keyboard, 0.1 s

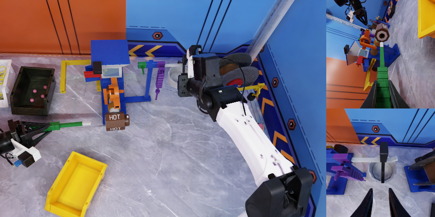R 164 621 486, -13 66 74, 99 0 17, 29. L -265 726 331, 86 12 50, 8 93 -36, 20. Camera 847, 12 85 51, 99 -14 0

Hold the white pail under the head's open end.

R> f1 x1 L> x13
